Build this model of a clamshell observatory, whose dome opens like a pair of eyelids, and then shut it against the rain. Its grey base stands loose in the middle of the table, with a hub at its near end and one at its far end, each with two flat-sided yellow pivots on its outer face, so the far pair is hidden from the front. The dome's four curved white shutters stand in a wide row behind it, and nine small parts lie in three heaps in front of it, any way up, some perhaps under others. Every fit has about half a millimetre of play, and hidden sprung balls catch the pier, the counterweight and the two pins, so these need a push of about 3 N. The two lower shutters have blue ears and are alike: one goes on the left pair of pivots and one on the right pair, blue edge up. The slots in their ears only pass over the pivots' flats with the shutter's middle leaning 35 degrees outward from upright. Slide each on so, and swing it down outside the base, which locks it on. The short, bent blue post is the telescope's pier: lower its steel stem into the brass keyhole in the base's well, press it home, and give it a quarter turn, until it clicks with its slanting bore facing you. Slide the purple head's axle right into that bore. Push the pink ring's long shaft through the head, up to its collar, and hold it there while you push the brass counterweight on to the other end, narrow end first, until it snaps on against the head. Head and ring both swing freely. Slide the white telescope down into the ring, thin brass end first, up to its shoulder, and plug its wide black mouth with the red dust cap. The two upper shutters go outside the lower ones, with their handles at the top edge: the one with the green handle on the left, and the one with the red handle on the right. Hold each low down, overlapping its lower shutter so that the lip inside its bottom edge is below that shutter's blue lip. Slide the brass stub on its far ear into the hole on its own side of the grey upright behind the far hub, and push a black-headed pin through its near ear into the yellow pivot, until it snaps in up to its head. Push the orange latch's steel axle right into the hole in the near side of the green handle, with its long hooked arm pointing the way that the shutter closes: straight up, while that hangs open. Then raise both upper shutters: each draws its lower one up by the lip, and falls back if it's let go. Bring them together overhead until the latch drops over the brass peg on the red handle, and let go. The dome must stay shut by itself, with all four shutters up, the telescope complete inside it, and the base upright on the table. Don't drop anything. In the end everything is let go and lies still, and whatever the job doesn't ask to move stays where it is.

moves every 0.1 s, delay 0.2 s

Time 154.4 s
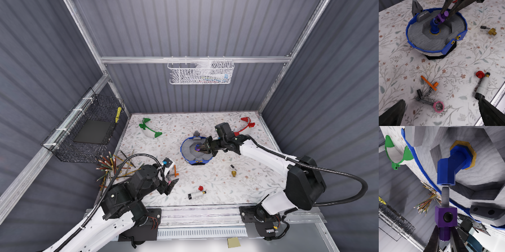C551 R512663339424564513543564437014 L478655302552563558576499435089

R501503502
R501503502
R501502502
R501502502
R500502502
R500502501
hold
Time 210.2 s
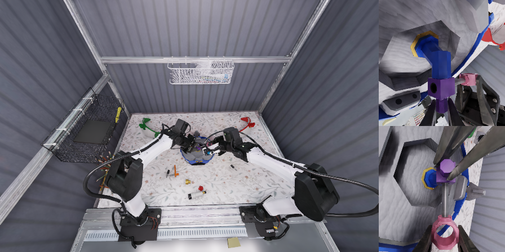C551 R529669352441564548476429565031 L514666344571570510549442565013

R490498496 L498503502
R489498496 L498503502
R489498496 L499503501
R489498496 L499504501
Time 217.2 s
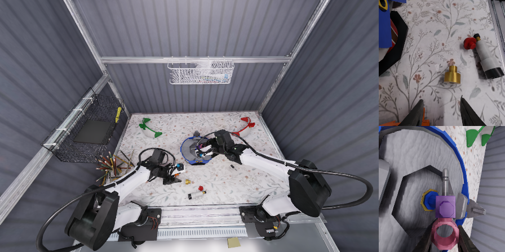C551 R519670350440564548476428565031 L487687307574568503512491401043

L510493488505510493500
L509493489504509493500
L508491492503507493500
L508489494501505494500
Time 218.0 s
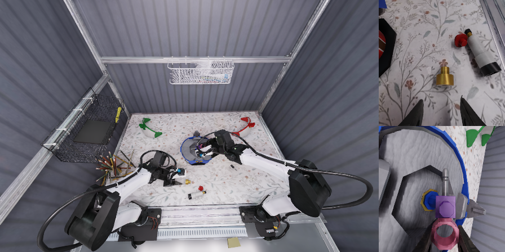C551 R519670350440564548476428565031 L489689304574567500501499400043

L506489495499503494500
L506489495499503494500
L506489495499503494500
L506489495499503494500
L506489494499503494500
L506489495499503494500
L505490495499503495500
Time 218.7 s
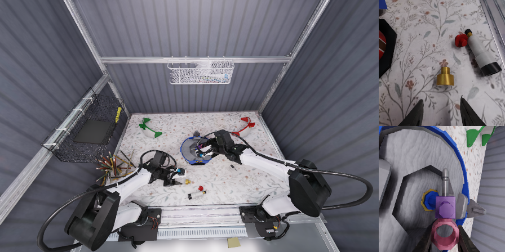C551 R519670350440564548476428565031 L489689304575567500500499400043

L505491496500503496500
L504491496499502496500
L504491496499502496500
L504492496499502496500
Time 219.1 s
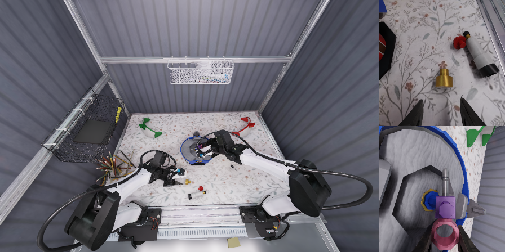C551 R519670350440564548476428565031 L489688304575566499500499400043

L504492496499502496500
L504491496499502496500
L504492496499502496500
L504491496499502496500
L504492496499502496500
L504492496499502496500
L504492496499502496500
L504492496499502496500
L505489495499503495500
L506487494499503494500
L505489496500502495500
L504491498500502497500
L502495499
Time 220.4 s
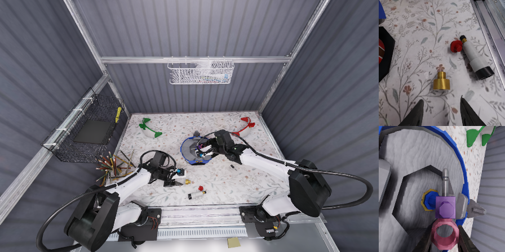C551 R519670350440564548476428565031 L490687303578563497498498400043

L501497499
L501497500500500500500
L501499501
L507507501
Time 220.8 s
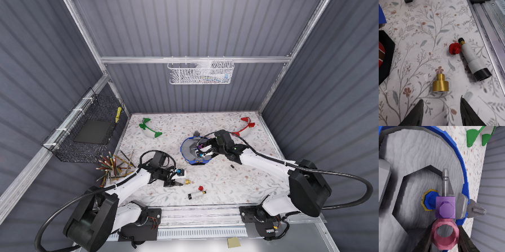C551 R519670350440564548476428565031 L490686303578562497497499400043

L511513502501499501500
L511515502
L509515504500497502500
L509513508502496502500
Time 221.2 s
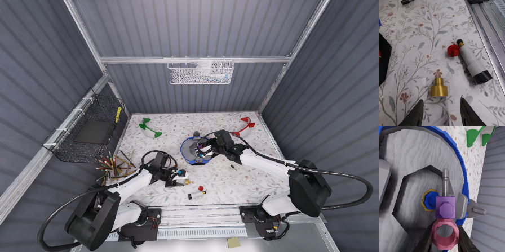C551 R519670350440564548476428565031 L492688301579562495495499400043

L508513508502496502500
L506512507502496502500
L505511508502496502500
L504510508501496502500
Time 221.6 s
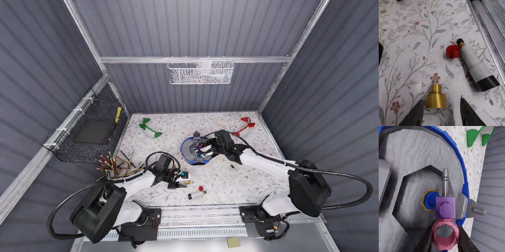C551 R519670350440564548476428565031 L495691301578562495494499400043

L503510507501496502500
L503510506501496502500
L503510505501497502500
L502508505501497502500
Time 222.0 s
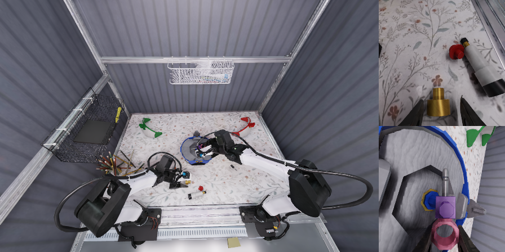C551 R519670350440564548476428565031 L497694302579562496495499400043

L500506506501497502500
L499504505501497502500
L499504505501497502500
L498505504501497502500
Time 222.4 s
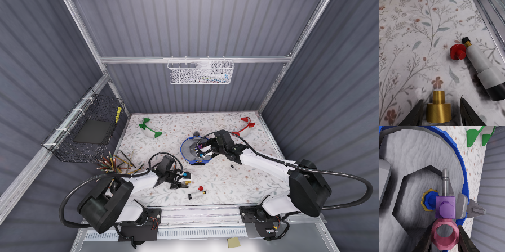C551 R519670350440564548476428565031 L498695302579562496496499400043

L498505504500497502500
L498505503500497503500
L498504504500497503500
L498504504500497503500
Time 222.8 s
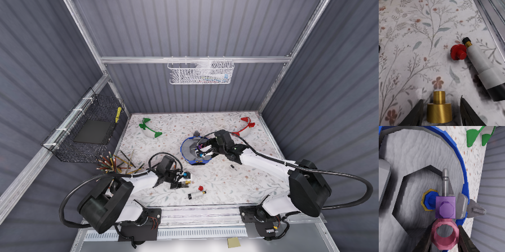C551 R519670350440564548476428565031 L498695302579562497496500400043

L499504504500498502500
L499504504500498502500
L499504504500498502500
L499503504501498502500
L499502504501498502500
L499502504501498502500
L499502504
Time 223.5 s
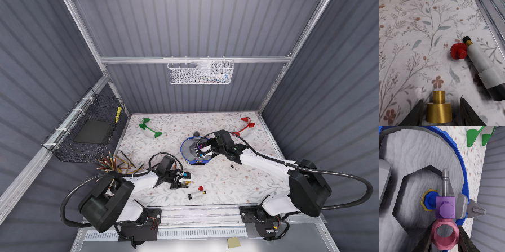C551 R519670350440564548476428565031 L498695302578562496496499400043

L499502504
L499502503
L499502503
L499502503
L499502503
L499502503
L500501503
L500501502
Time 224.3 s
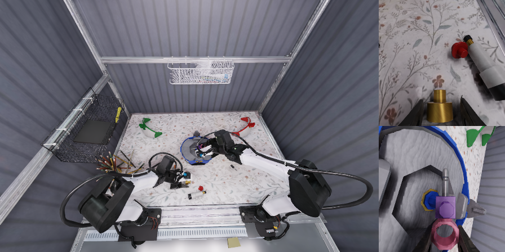C551 R519670350440564548476428565031 L498696302578563497497500400043

hold
hold
hold
hold
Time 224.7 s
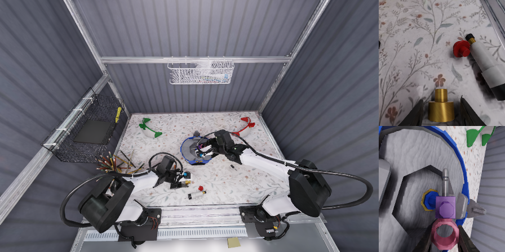C551 R519670350440564548476428565031 L498696303577563498498500400043

L501500501500500500473
L500500501500500500473
L500500501500500500484
L500500500500500500488
L500500500500500500488
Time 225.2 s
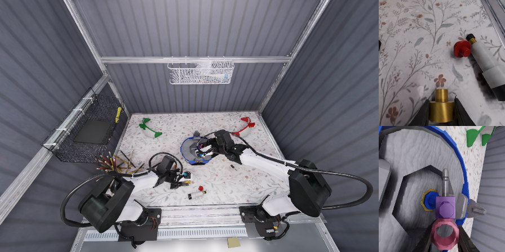C551 R519670350440564548476428565031 L498696303577563498498500400028

L500500500500500500488
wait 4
L500489500
L500479500
L497467500500498500490
L496457501501497498490
L487450500500493498490
L478449497497490498490
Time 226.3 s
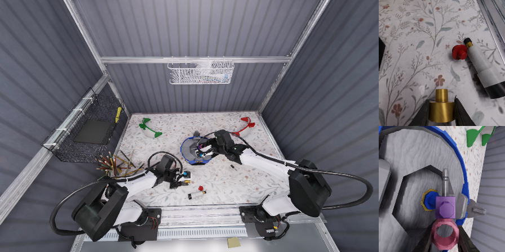C551 R519670350440564548476428565031 L497691303577564499499501400028

L471446503496486498490
L470445507495483497490
L476451518494484496490
L483457526493486495490
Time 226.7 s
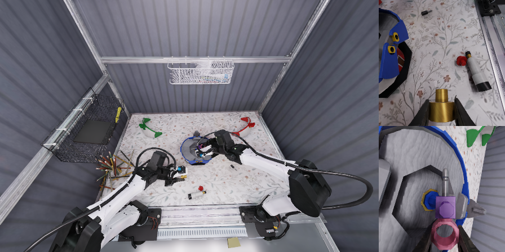C551 R519670350440564548476428565031 L491675305578561511511504401028

L495471533494491495490
L504479537496495494490
L509486535497498493490
L513487539501499492490
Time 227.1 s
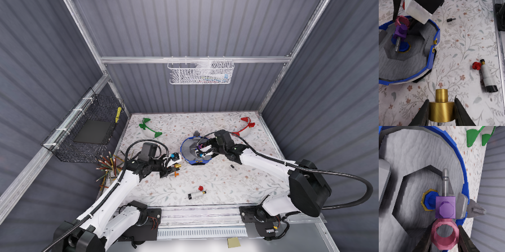C551 R519670350440564548476428565031 L485664315576561521527500404028

L517486543504501492490
L519488544506502492490
L519491541506503492490
L518492535506503492490
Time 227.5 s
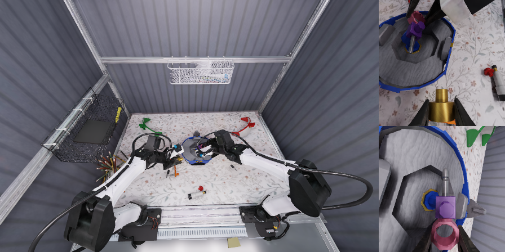C551 R519670350440564548476428565031 L487667326576562520530494405028

L517492529506503492490
L516490525506503493490
L513486517506504493490
L511487513506504493490
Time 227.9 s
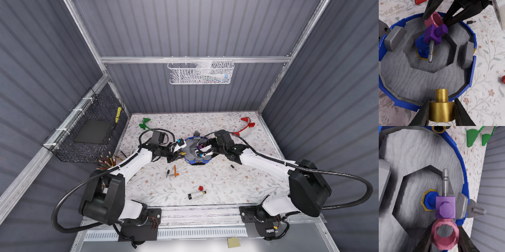C551 R519670350440564548476428565031 L490671336577561520530493405028

L510489509506503494490
L509493508505503494490
L508495507504503495490
L507498505503503495490
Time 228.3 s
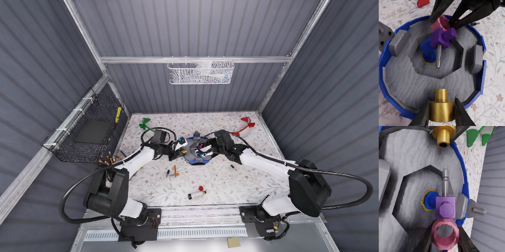C551 R519670350440564548476428565031 L492672339578559521530495405028

L507499504502503495490
L507499503502503495490
L506498501502503495490
L506495499502503495490
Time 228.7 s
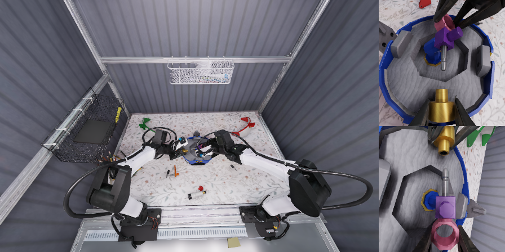C551 R519670350440564548476428565031 L493674341578558522529496405028

L505495498501503496490
L505495498501503496490
L505495498500503496490
L505494498500503496490
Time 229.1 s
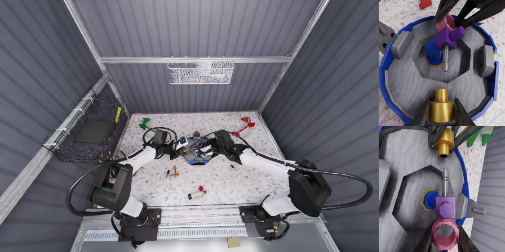C551 R519670350440564548476428565031 L493674342579557522529497404028

L505494497500503496490
L504495497500503496490
L504494498500503496490
L504495497500503496490
L504494498500503496490
L504494498501503496490
L504494498501503497490
L504494498501503497490
L504494498500503497490
L504494498500502496490
L504494498500502496490
L504494498501503497490
L504494498501503497490
L504494498501503497490
L504494498501503497490
L504494498500503497490
L504494498501503497490
L504494498501503497490
L504494498500503497490
L504494498501503497490
L507493498501503497490
L509492498501503497490
L511491499502504498490
L511490501503504498490
L510490503503503498490
L509489505503502498490
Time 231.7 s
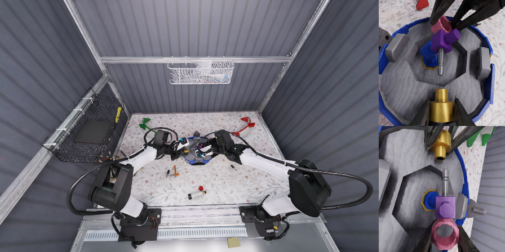C551 R519670350440564548476428565031 L495674341579557520527497404028

L507489506503501498490
L505489507503501498490
L504489507503500498490
L503489508504500498490
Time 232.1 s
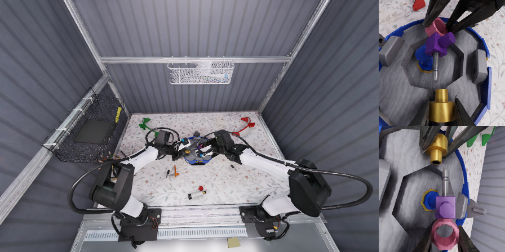C551 R519670350440564548476428565031 L497675340580557519525496403028

L503489507504500498490
L503489507504501498490
L503489507504501498490
L503489507504501498490
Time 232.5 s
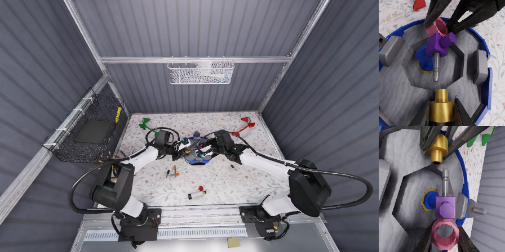C551 R519670350440564548476428565031 L497675340580557519526496403028

L503489507504501498490
L503489507504501498490
L503490506503501498490
L502493503
L501496501
L501498500
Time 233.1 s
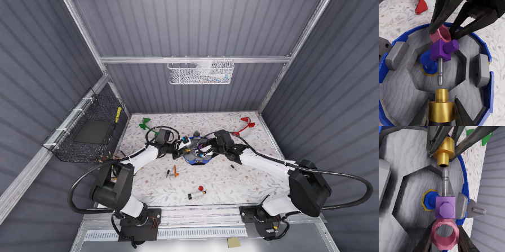C551 R519670350440564548476428565031 L497673342580556520526498403028

L501498500
L501498500
L501498500
L501498499
L501497499
L502497499
L502497499
L502497499
L501497500
L501498500
L501498500
L501498499
L501498499
L502498499
L503497499
L504497500
L505497501
L504498500
L503499499
L502499499
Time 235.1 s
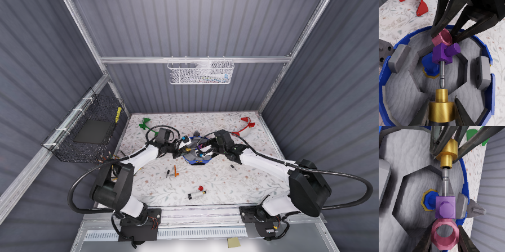C551 R519670350440564548476428565031 L498672342580556520525499403028

L502499499
L502499499
L502499499
L502499499
L502499499
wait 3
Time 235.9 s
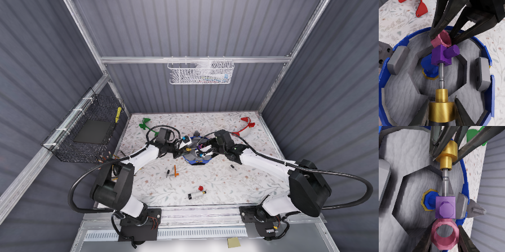C551 R519670350440564548476428565031 L498672342581556520525499403028

hold
L505497500501501499490
L510494501502502498490
L513494502502501498490
L514493502503501498490
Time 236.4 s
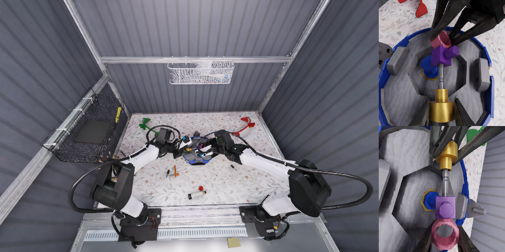C551 R519670350440564548476428565031 L499672342581555520525498403028

L513493502503501498490
L512493502502501498490
L512493502
L513493502
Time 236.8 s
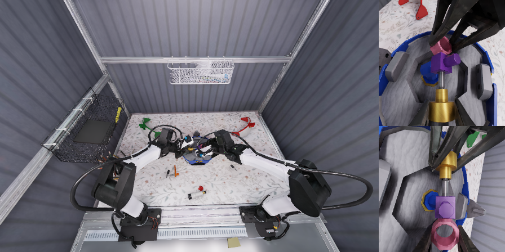C551 R519670350440564548476428565031 L501671343581555521525499403028

L513492502
L513492502
R494498497499497501490 L513492502502502499490
R489496494499495501490 L514492502503502499490
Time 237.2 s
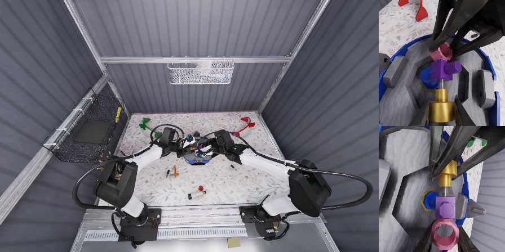C551 R519670350440564548476428565031 L504671344581555521525498403028

R489495493499495502490 L511492501503502499490
R486495491499493503490 L509491501503502498490
R484495489498492504490 L508491500503502497490
R481494488498491504490 L509489500504503497490
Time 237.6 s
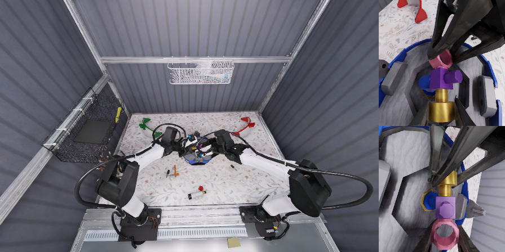C551 R519670350440564548475428565031 L506671344581555520525499403028

R479493486498490505490 L510488501504503497490
R479493486498490505490 L510488501505503497490
R479493486498490505490 L512486501506504496490
R479493486498490505490 L514483501506505495490
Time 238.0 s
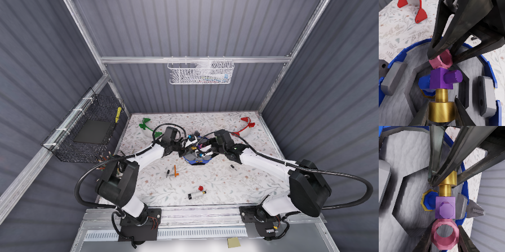C551 R519669350440564548475429565031 L506671344581555520525499403028

R479493487498490505490 L515481501507505494490
R479493487498490506490 L515482501507505494490
R478493486499490506490 L514482501507505494490
R478493487499490506490 L514482501507505494490
R478493487499490506490 L514482501507505494490
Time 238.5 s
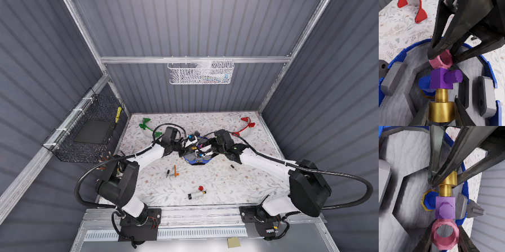C551 R519669350440565548475429566031 L506671344581555520525498403028

R478493487499490506490 L515482501507505494490
R479493487499490506490 L514482501507505494490
R479493487499490506490 L514482501507505494490
R478493487499490506490 L515482501507505494490
R483495490499492504490 L512485501506504496490
R487496493499494503490 L509488501505503497490
R490497494499495502490 L507490501504502497490
R493498496499496501490 L506492501504502498490
R495499498499497500490 L505494501503501499490
R497500499500498500490 L504495501
R500501501500500499490 L502497501502500500490
L502497501
R499501500 L502498501501500500516
L501498501501500500516
L501498500501500500513
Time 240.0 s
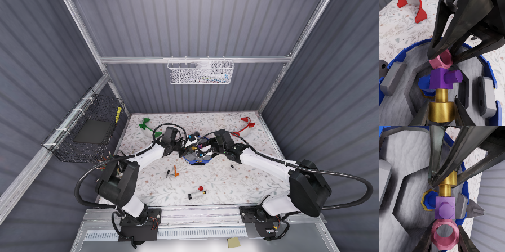C551 R519669350441565548475429566031 L506671344581555520525498403030

R498500499
R497500498500499501490 L498502500
R497499498 L497502499
R497499498 L497502499
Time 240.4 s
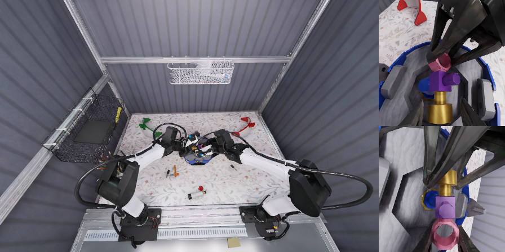C551 R519670350441565548475429566031 L507670344582553520524499403043

R497499498 L497503499
R497499498 L497503499
R497499498 L497503499
R497499498 L497503499
R497499498 L497503499
R498499499 L497503499
L497503499
L497503499
L497503499
L497503499
L497503499
L498502499
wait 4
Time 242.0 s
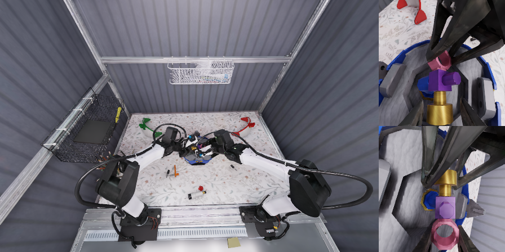C551 R519669350441565548475429565031 L507671344582554520525499403043

L493490498
L487482496
L483477492499499501500
L480475490499497501500
L479479482497492503500
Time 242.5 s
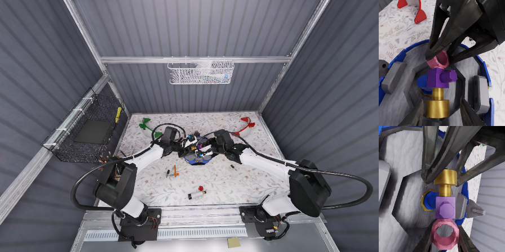C551 R519669350441565548475429565031 L505668343581555521526499403043

L478484474496488505500
R499500501500495496490 L475493467494483507500
R499499502500491492490 L474499464493479509500
R498498502500491491490 L481504475493482507500
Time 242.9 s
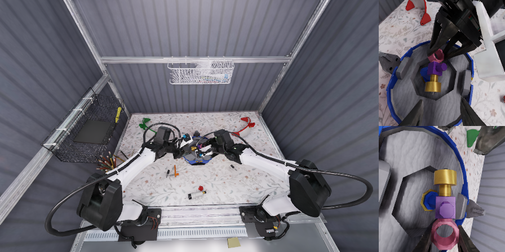C551 R519669350441565548475429565031 L498660336578556527533500406043

R498497503500489489490 L481504476493481506540
R498497502501488488490 L478505476494480506540
R498497502501488489490 L479506475494481505529
R498497502501488489490 L477501473496481504508
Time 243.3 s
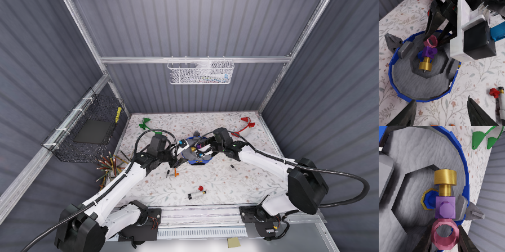C551 R519669350443569544465430563031 L493658326569561538548500412072

R498497502501487489490 L476501474496480503500
R498497502500487489490 L475503472496481503500
R498497501500488490490 L476503475496483502500
R498498501500490492490 L479505481496485502500
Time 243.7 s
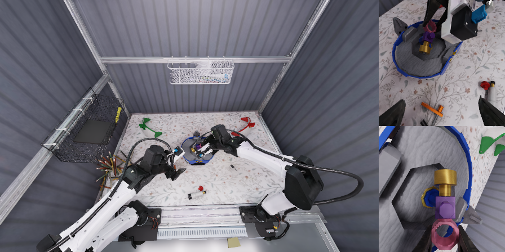C551 R518669351445573540454433558031 L488656316563563546559500419089

R498498501500491493490 L482506485496487502500
R498498500500492494490 L486507489497489502500
R498498500500493494490 L488506492498490501500
R499499500499495495490 L489504495498491501500
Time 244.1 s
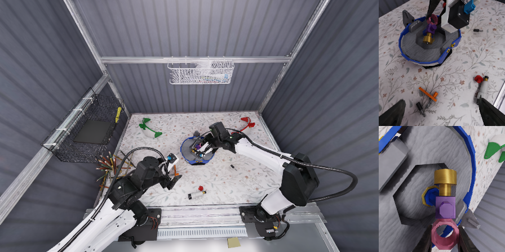C551 R518668351448577536443437553031 L482654306558561554568499427089

R499499500499495496490 L491502496499492501500
R499499500499495496490 L492501497499493501500
R499499500499496496490 L494500497500494501500
R498498500500492492490 L495501500499495501500
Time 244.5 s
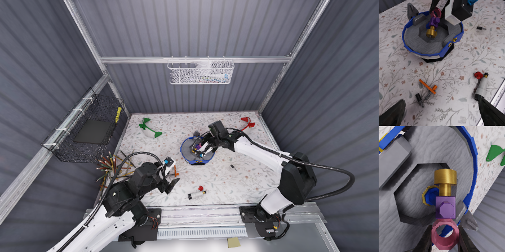C551 R517668351449579534439439551031 L479654303555562556572499431089

R497497501500488488490 L496501502499496501500
R497497501500489489490 L498501504500497501500
R498498500501492492490 L499500504
R498499499501495495540 L500499504
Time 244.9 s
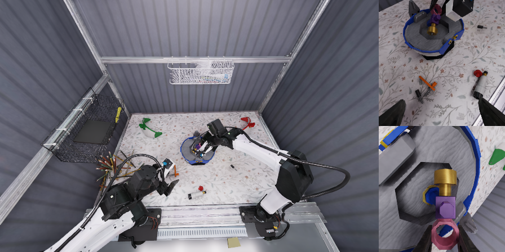C551 R517668352452582531433443547031 L478655301553562557574498433089

R499499499501497496540 L499499505
R500500499500498496540 L500500505
R505503499499499495520 L500500504
R506505499499499495513 L500500504
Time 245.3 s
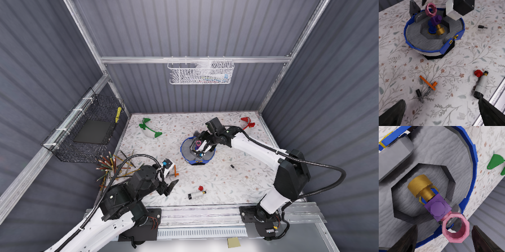C551 R515666352451582530430442543072 L478655301553562557574499433089

R506505499499499495500 L500499504
R506505499499499495500 L500499504
R507506498498499494500 L500499504
R508506497498499494500 L500499505
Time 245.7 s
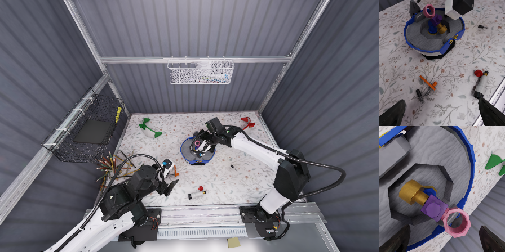C551 R515666352450581531431442542088 L478655301553562557574499433089

R508506497498499494500 L500499505
R508506497498499494500 L501499504
R508506497498499494500 L501499504
R508506497498499494500 L501499504
R508506497497500494500 L500499505
R507506498497500495500 L500499505
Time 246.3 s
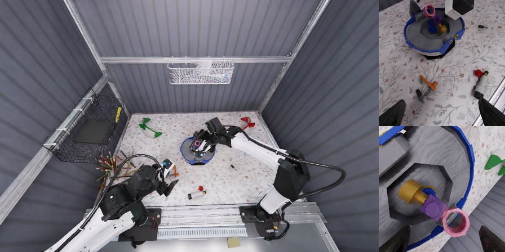C551 R515666352450581531430442542088 L478655301553562557574499433089

R506507499498501496500 L500499505
R506507499498501496500 L501499504
R506507499499501496500 L501499504
R506506499499501496500 L501499504
